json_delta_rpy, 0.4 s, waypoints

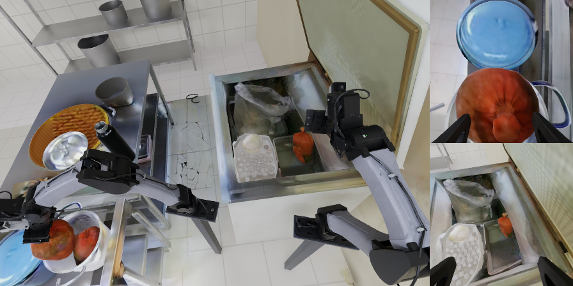R 273 -191 656, 82 2 -57, 3 -100 1, 92. L -218 727 487, -24 53 -81, 91 41 0, 72. Camera -261 -17 1222, 55 23 -80, 22 -97 -13

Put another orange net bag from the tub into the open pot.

{"right": {"position": {"x": 0.0, "y": -0.1, "z": 0.1}}, "left": {"position": {"x": 34.0, "y": -77.3, "z": 85.0}, "rotation": {"roll": 7.0, "pitch": 3.1, "yaw": 0.7}, "grip": 1.00}}
